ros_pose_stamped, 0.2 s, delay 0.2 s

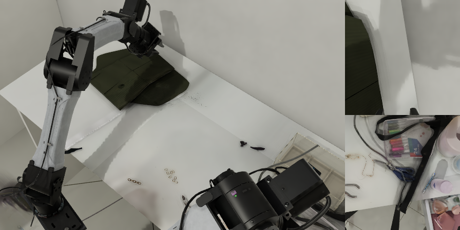R 272 -241 310, 45 1 -89, 2 -100 0, 95. L 547 437 74, 63 -1 -77, 77 -5 63, 25. Camera -34 -338 985, 39 47 -80, 77 -64 0
right_pose: {position: {x: 0.2720, y: -0.2408, z: 0.3103}, orientation: {x: -0.973, y: -0.008, z: -0.230, w: 0.004}}
right_gripper: {position: 0.0946}
left_pose: {position: {x: 0.5468, y: 0.4375, z: 0.0743}, orientation: {x: 0.684, y: 0.647, z: 0.241, w: 0.235}}
left_gripper: {position: 0.0245}

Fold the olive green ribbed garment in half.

right_pose: {position: {x: 0.2719, y: -0.2407, z: 0.3104}, orientation: {x: -0.973, y: -0.008, z: -0.230, w: 0.004}}
left_pose: {position: {x: 0.4989, y: 0.4243, z: 0.1276}, orientation: {x: 0.687, y: 0.647, z: 0.233, w: 0.234}}
left_gripper: {position: 0.0482}
